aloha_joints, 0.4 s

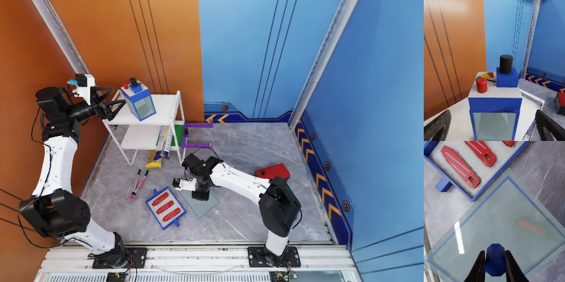R joints 51 101 80 -57 -8 -33, 219 -1 112, 4 25 -97, 99 -10 1, 22. L joints 18 94 98 -5 66 0, 446 288 462, 68 -73 -1, -73 -68 0, 97. Camera -125 -63 879, 64 0 -76, -1 -100 -1
[0.307, 1.646, 1.716, -0.083, 1.148, 0.004, 1.00, 0.892, 1.770, 1.404, -0.990, -0.141, -0.572, 0.22]

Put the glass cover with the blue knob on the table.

[0.307, 1.646, 1.716, -0.083, 1.148, 0.004, 1.00, 0.715, 1.610, 1.207, -0.977, -0.201, -0.765, 0.00]
